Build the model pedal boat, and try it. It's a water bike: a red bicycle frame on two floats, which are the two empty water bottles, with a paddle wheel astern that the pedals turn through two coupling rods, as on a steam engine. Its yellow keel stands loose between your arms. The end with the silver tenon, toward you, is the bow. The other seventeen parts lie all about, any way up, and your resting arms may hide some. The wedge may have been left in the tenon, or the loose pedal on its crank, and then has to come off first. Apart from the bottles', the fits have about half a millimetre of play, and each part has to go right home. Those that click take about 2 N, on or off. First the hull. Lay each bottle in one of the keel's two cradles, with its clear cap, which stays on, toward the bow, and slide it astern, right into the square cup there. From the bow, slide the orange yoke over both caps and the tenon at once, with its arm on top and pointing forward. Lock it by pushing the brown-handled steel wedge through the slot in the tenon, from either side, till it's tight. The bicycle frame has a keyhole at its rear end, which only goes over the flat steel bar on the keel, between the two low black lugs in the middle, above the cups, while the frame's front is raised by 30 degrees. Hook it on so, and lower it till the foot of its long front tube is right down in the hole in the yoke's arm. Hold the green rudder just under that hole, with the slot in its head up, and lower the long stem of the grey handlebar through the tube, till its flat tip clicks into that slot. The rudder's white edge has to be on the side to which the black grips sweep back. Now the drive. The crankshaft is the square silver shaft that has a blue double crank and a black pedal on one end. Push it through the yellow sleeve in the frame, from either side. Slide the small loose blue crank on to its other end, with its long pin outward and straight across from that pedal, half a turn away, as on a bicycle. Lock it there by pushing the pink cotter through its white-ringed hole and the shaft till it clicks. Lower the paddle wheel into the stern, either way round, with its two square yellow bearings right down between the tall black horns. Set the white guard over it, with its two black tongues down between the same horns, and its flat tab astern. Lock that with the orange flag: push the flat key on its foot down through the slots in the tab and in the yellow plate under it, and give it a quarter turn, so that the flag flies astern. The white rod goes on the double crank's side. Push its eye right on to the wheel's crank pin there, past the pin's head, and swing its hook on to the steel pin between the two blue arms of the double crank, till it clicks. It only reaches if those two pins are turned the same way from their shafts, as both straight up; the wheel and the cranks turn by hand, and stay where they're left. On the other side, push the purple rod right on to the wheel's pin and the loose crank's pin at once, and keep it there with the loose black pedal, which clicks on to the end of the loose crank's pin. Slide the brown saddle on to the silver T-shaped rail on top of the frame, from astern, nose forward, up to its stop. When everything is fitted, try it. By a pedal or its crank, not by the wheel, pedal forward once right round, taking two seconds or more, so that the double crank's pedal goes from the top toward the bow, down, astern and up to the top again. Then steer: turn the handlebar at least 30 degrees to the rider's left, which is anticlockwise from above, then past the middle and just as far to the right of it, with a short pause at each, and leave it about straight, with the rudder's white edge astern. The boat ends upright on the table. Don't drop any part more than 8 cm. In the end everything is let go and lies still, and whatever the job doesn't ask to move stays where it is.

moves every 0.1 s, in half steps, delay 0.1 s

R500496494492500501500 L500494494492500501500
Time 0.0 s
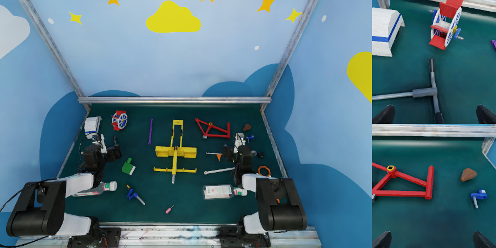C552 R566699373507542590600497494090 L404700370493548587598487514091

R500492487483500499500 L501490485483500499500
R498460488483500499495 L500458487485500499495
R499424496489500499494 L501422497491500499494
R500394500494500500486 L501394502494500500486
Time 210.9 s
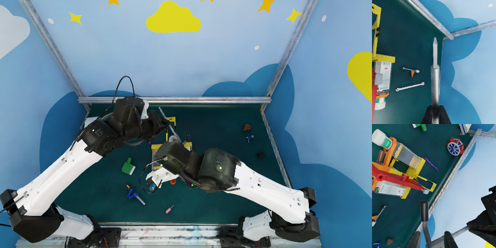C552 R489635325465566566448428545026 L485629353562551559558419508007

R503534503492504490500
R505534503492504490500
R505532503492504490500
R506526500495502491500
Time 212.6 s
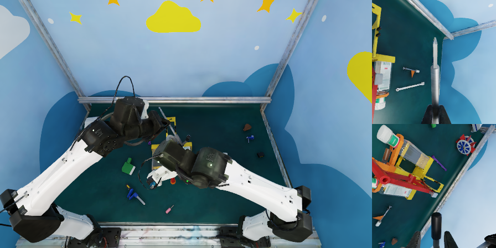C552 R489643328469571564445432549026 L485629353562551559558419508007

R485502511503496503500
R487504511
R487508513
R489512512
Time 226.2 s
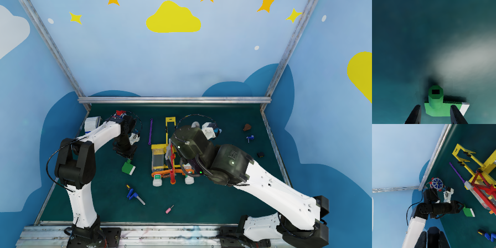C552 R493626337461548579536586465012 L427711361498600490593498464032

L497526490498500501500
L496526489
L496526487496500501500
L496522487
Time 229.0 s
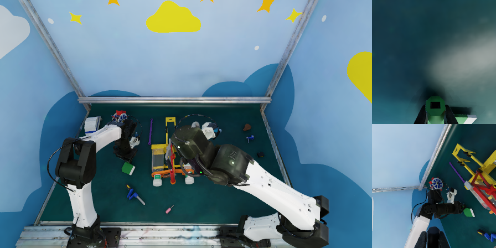C552 R493626337461548579536586465012 L426716358497599488593498464018

L484412535533508506490
L497394535549508507490
L509390527555508507490
L522394510555510507490
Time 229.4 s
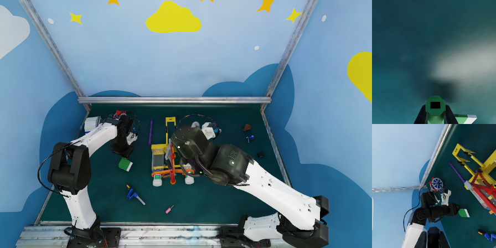C552 R493626337461548579536586465012 L424705361494600501593506463018

L534396502556512505490
L539396498559510502490
L536394495561508499490
L533394491563504499490
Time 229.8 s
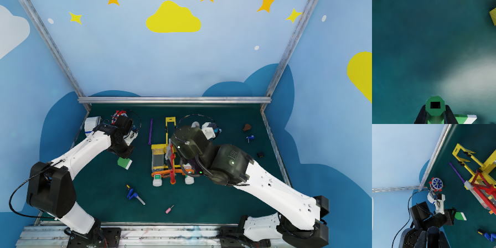C552 R493626337461548579536586465012 L428692357492597525589518458018

L530394488564502496490
L525400475565498498490
L522402465566496497490
L521414455564496502490
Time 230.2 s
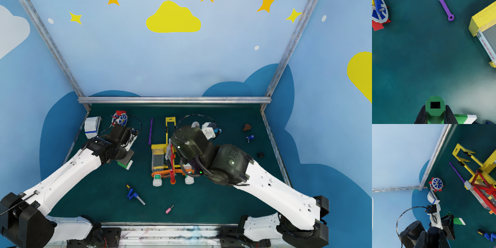C552 R493626337461548579536586465012 L433679350494587549587529460017

L518424452561494505490
L511440463550492505490
L508450460547494510490
L505458450547498516490
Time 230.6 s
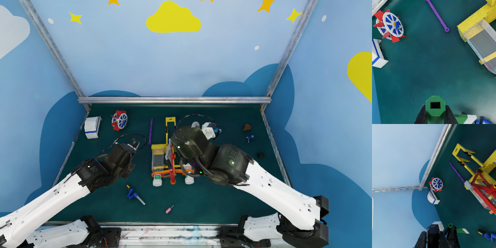C552 R493626337461548579536586465012 L437672339493573568583542463017

L503464457540498514490
L500460462542500514490
L502456468547500514490
L521456460552508512490
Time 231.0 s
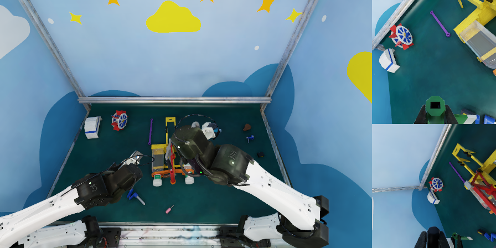C552 R493626337461548579536586465012 L441670330492561579575555465017

L531454458554512505490
L543452463556508490490
L552452466556508478490
L539458479545502477490
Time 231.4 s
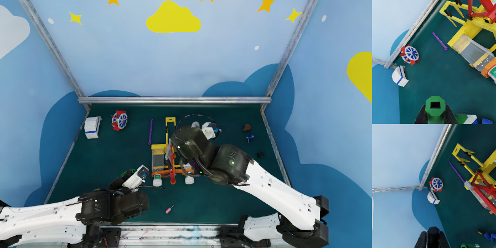C552 R493626337461548579536586465012 L449668322501543590567566467017

L544474479537502471490
L554484478530502469490
L557494475526504470490
L560506478519502462490
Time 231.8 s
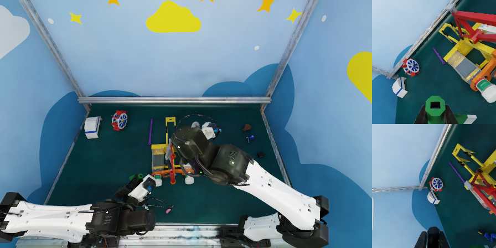C552 R493626337461548579536586465012 L457668317509530595569567473017

L563512481516498451490
L558510485513496449490
L560520491508494447490
L559526495502492442490
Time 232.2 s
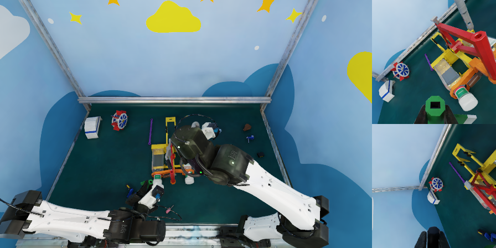C552 R493626337461548579536586465012 L466674314513526596577558474017

L551522496502494449490
L552530498499492446490
L555538501497492444490
L547532502497492451490
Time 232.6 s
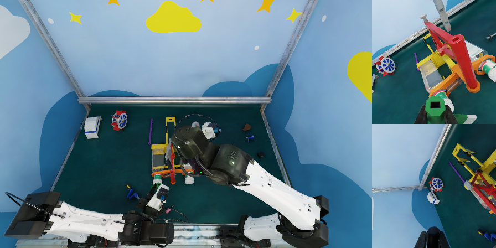C552 R493626337461548579536586465012 L474682314515524596587542475017

L547538502493492447490
L549542503492494444490
L545540502492494448490
L541540503491496453490
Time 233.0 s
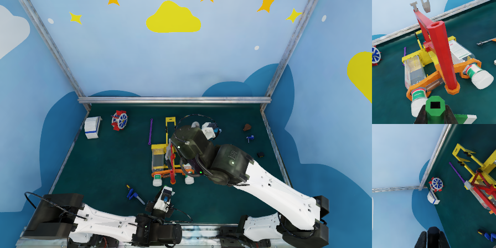C552 R493626337461548579536586465012 L480690314516524596594525478017

L541528503491498453490
L539526504492498456490
L534524502492498463490
L529512499495500470490
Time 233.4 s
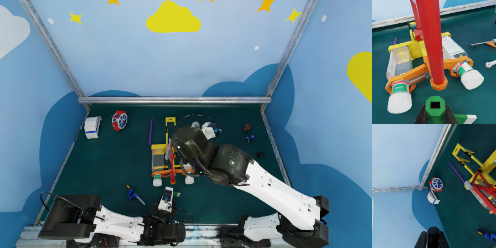C552 R493626337461548579536586465012 L484697315518525595597510479017

L521508501497500478490
L514506504499498484490
L510512505499498490490
L508514506
